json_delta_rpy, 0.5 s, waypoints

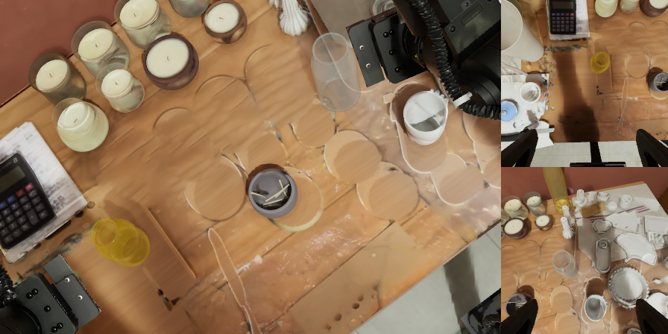R 311 -239 296, 70 -17 -69, -24 -97 -1, 94. L 284 257 316, 46 -2 -89, -4 -100 0, 93. Camera 6 10 919, 40 -3 -92, -55 -80 -22

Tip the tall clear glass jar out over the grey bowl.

{"right": {"position": {"x": -32.0, "y": -21.7, "z": 18.0}, "rotation": {"roll": 3.0, "pitch": 15.8, "yaw": 11.9}, "grip": 1.00}, "left": {"position": {"x": 0.1, "y": -0.2, "z": 0.1}, "rotation": {"roll": 0.0, "pitch": 0.2, "yaw": 0.2}, "grip": 1.00}}
